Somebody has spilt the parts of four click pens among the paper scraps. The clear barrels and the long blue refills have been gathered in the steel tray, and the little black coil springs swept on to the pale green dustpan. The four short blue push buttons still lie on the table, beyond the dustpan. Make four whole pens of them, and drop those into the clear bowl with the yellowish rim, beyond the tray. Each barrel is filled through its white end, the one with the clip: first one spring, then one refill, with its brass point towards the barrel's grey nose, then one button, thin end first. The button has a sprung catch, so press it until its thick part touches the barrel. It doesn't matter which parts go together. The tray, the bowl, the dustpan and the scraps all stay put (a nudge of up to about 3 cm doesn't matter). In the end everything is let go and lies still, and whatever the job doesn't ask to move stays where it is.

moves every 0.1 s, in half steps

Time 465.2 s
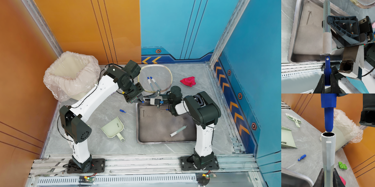C557 R499688368400501506504434575014 L500670351548588497579459545011

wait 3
L497504502
L496508505
L497510507
L497512507
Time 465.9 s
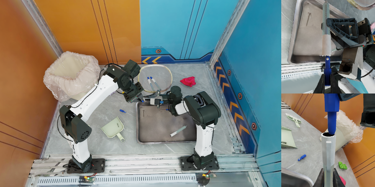C557 R499688368400501506504434575014 L499670352548588497579458544011

L500516507
L500520507
L500526514
L501532519
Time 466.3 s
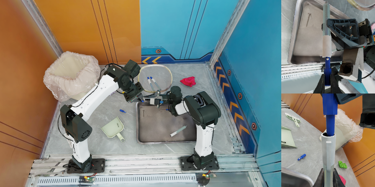C557 R499689368400501507505434575014 L499671353548588497579458544011

L500540529
R501498497 L502542535
R499494496506496501490 L502548538
R495492493506494501490 L501544533
